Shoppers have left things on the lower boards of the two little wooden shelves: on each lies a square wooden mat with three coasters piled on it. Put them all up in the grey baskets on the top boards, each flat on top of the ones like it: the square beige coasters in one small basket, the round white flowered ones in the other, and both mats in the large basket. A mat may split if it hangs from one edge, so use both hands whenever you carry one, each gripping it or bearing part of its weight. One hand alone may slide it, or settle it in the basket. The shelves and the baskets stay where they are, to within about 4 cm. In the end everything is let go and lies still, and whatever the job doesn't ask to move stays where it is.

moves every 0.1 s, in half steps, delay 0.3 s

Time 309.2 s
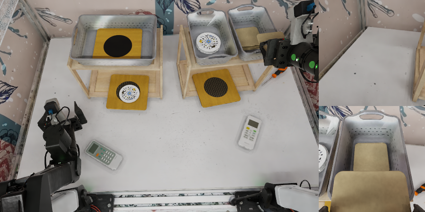C564 R578616357487556582599501515079 L411672335466520592594504534093

R502490493
R500490494
R500490494
R500490494
R502490493
R502490493
R500490494
R500490494
R500490494
R500490494
R497492524497500500500
R492494553494500500500
R487502581492500500500
R490526566487500498500
R491544562482502498500
R488542565480502496500
R485534579480500496500
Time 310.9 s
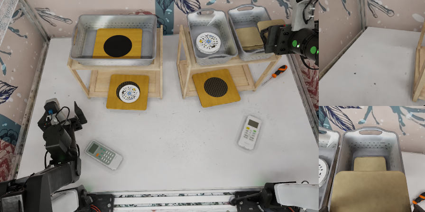C564 R578612365487555582599501515079 L411672335466520592594504534093

R488560576472502496500
R491584562465502494500
R492588539464502492500
R495588524465502494500
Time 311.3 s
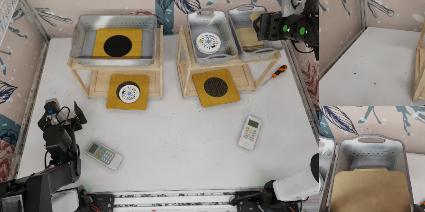C564 R576614377486560578599501516079 L411672335466520592594504534093

R497580511469502493500
R498574507472502493500
R498566507475502493500
R497562503478502493500
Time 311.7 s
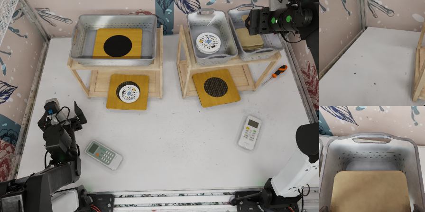C564 R575624385487571569599502516079 L411672335466520592594504534093

R497556500479502495500
R499554496482502495500
R499550499485502495500
R499550499485502495500
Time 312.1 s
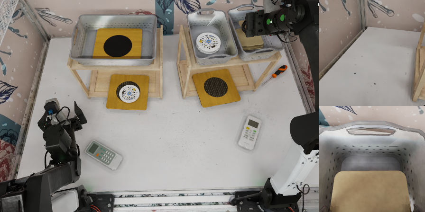C564 R574629386488577563599502516079 L411672335466520592594504534093

R499556499482502495500
R497558497482502495500
R499552499485502495500
R497542497488502495500
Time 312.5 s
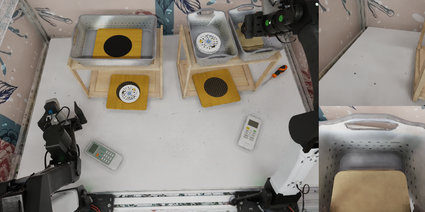C564 R574631386489578561599502516079 L411672335466520592594504534093

R497538497489502497500
R497538497489502497500
R499538499489502497500
R499538499489502497500
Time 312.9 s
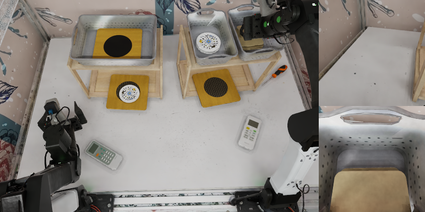C564 R574633386489580559599502515079 L411672335466520592594504534093

R499538499489502497500
R497538497489502497500
R497538497489502497500
R499536499489502497500
R500536497489502497500
R500536497489502497500
R500532497490502498500
R500530497490502498500
R500530497490502498500
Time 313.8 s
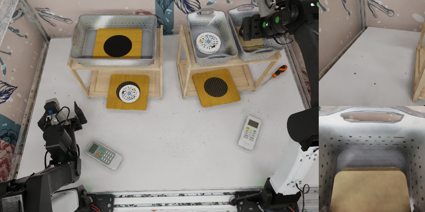C564 R574634386490580559599501515079 L411672335466520592594504534093

R500530497492502497500
R500528497493502498500
R500528497493502498500
R499526499493502498500
R500520500
R500520500
R500520500
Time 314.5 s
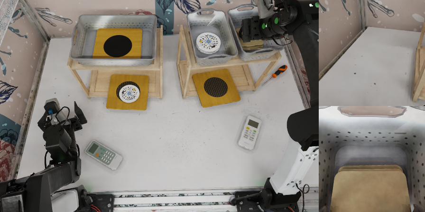C564 R574636386490581557599501515079 L411672335466520592594504534093

R500520500
R500520500
R500520500
R500508500496500498514
R499496499494500500509
R500460497507500502500
R502434490518500502500
R498410477529500506500
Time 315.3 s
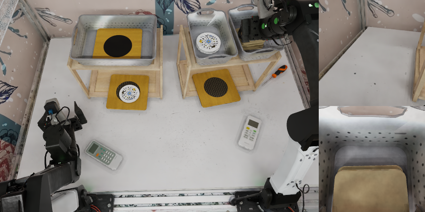C564 R574635386491581558599501515086 L411672335466520592594504534093

R495380467541500506500
R481378447545500508500
R468394435542500508500
R458424427535500506500
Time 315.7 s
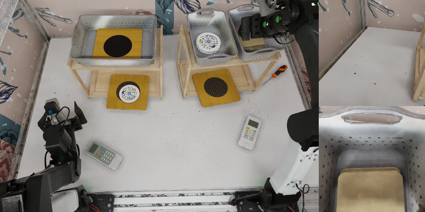C564 R574632385490579560599500515089 L411672335466520592594504534093

R472444458525502504500
R477454459524504505500
R477458454522506504500
R470464430522506504500
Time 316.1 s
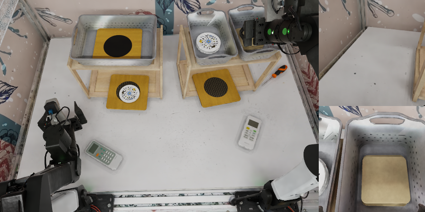C564 R569622373487570571598500517089 L411672335466520592594504534093

R474450445522504504500
R480444448527506506500
R480452445524508505500
R475466431521508505500
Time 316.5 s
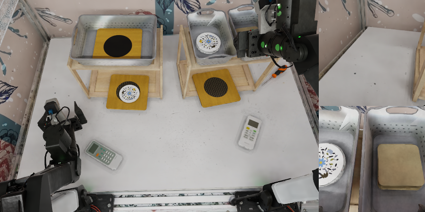C564 R563622364487567573598500518089 L411672335466520592594504534093

R479464447520506504500
R478464452521508505504
R473474455519508507500
R458486444518508505500
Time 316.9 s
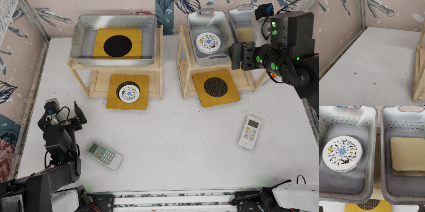C564 R557619354486562577598499519089 L411672335466520592594504534093

R472480460517508507500
R473484476515510508500
R465494485514512506500
R449510482511510506500
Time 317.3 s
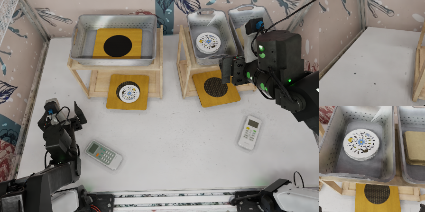C564 R549620345484558580598498521092 L411672335466520592594504534093

R458504487510508505500
R462510499507510505500
R456520508507512505500
R443534508504510504500
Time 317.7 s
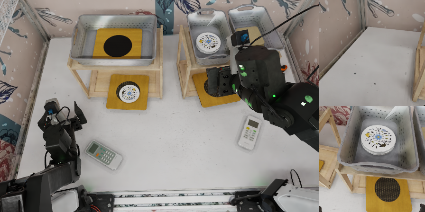C564 R540622339483556581598498522092 L411672335466520592594504534093

R453526505503508503500
R456522508504508504500
R453520508505510506500
R436528504505508506500
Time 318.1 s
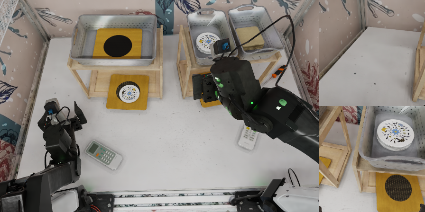C564 R531628338484557581598498521092 L411672335466520592594504534093

R452522506504506504500
R453520508504508504500
R450518507505508506500
R435524505505506506500
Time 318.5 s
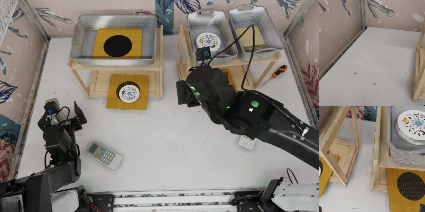C564 R522634338484558580598498521092 L411672335466520592594504534093

R446510506505506506500
R447504510507506507500
R443498511507508510500
R430508509507506510500
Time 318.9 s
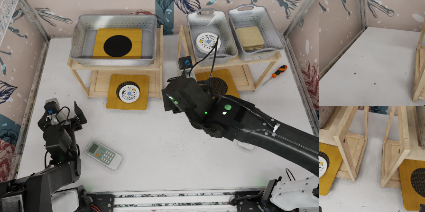C564 R513643337485561578597496522092 L411672335466520592594504534093

R447508507507506507500
R449512506505506506500
R443508508505508506500
R427514509505506506500
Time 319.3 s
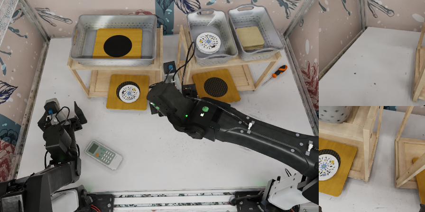C564 R503648336484561578597497522092 L411672335466520592594504534093

R444510507505506506500
R450514505504506504500
R444512507504506504500
R429518508505506506500
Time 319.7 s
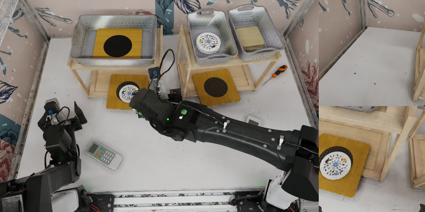C564 R493654336484562577597497523092 L411672335466520592594504534093

R447516504503504503500
R454526506
R453524513503506503500
R438532515503506503500
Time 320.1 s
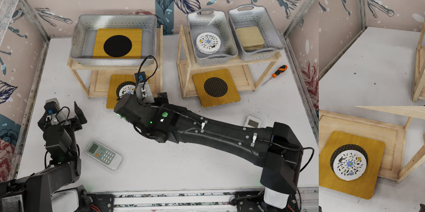C564 R483659335483563576597499523092 L411672335466520592594504534093

R454524512
R466534520
R477536531
R472538541504504502500
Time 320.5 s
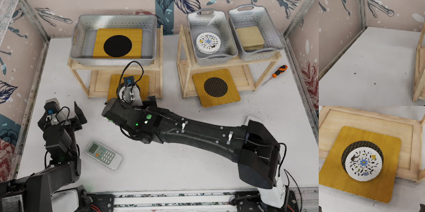C564 R474666336482563575597500523092 L411672335466520592594504534093

R477530537504504502500
R485522537
R490512539506502503500
R491508538506502503500
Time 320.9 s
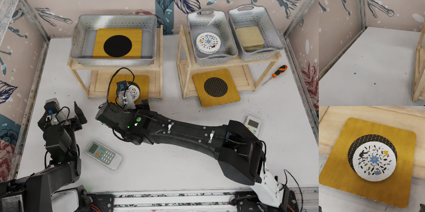C564 R469675338483564575597498523092 L411672335466520592594504534093

R491510535
R491510529
R492508526
R490504525
